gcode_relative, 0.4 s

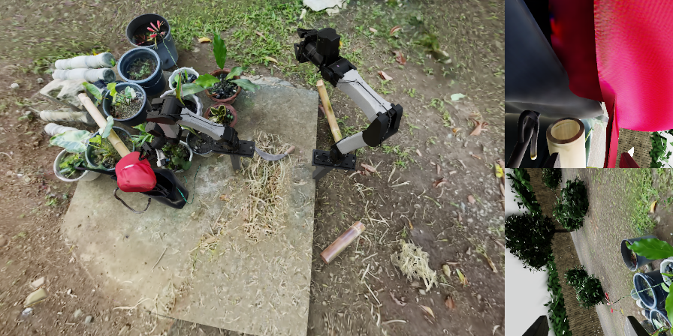R 352 26 852, 80 53 -27, -32 -1 -95, 55. L -105 708 435, -70 62 -34, -25 24 94, 43. Camera -410 110 1578, 28 3 -96, 13 -99 1

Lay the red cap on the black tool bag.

T1 G91 G1 X0.0 Y0.0 Z0.0 A0.0 B0.0 C0.0 S55.1
T2 G91 G1 X25.7 Y-24.8 Z14.4 A-3.0 B2.1 C-0.7 S43.8
